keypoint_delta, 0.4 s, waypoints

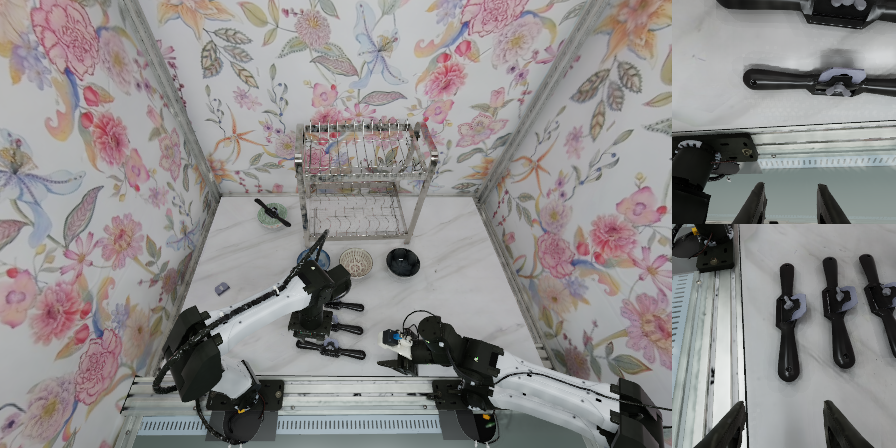R 131 803 201, -80 59 13, 18 2 98, 51. L -60 759 222, -5 97 -23, 99 2 -13, 35. Camera 887, 1 78 63, 100 -1 0

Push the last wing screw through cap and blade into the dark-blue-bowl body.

R495493503490487501491482510 L499499499497499502506500501
